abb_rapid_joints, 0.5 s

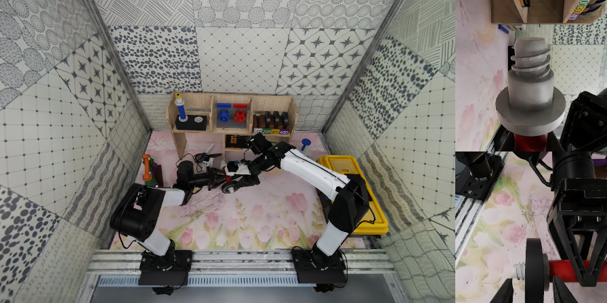R joints 38 100 89 -56 -39 -58, 250 31 211, -18 68 -71, 97 25 0, 38. L joints -16 91 30 49 59 -80, 302 65 174, 23 -97 -10, 3 -10 99, 26. Camera -122 72 881, 62 -1 -78, 0 -100 1
T_ROB_R: MoveAbsJ [37.9,100.2,88.6,-55.7,-39.5,-58.5], vmax, fine, tool0;
T_ROB_R: g_MoveTo 38.1;
T_ROB_L: MoveAbsJ [-16.5,90.6,29.9,49.2,58.7,-79.6], vmax, fine, tool0;
T_ROB_L: g_MoveTo 25.7;

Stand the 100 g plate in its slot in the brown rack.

T_ROB_R: MoveAbsJ [38.0,100.5,88.5,-55.5,-39.1,-58.2], vmax, fine, tool0;
T_ROB_R: g_MoveTo 0.0;
T_ROB_L: g_MoveTo 0.0;
